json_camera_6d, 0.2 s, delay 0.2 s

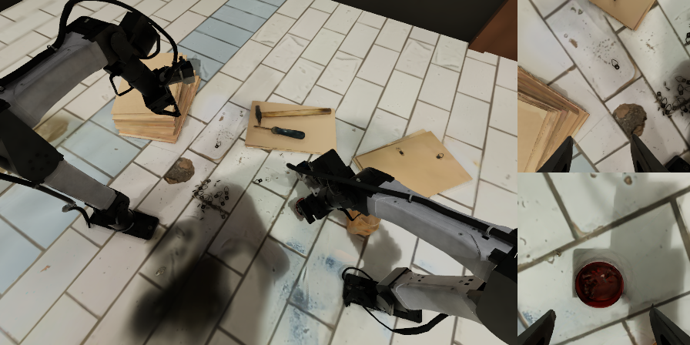R 159 90 696, -18 24 95, 81 -51 28, 87. L -243 -187 681, 31 31 90, 43 80 -42, 51. Camera 721, 2 -47 -88
{"right": {"position": [0.159, 0.090, 0.696], "rotation": [-0.552, -0.827, 0.103, 0.814, -0.509, 0.279], "gripper": 0.087}, "left": {"position": [-0.243, -0.187, 0.681], "rotation": [0.849, -0.517, -0.109, 0.431, 0.797, -0.423], "gripper": 0.051}}

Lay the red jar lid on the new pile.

{"right": {"position": [0.146, 0.104, 0.740], "rotation": [-0.552, -0.828, 0.100, 0.814, -0.509, 0.279], "gripper": 0.087}, "left": {"position": [-0.243, -0.187, 0.681], "rotation": [0.848, -0.519, -0.110, 0.432, 0.796, -0.423], "gripper": 0.052}}
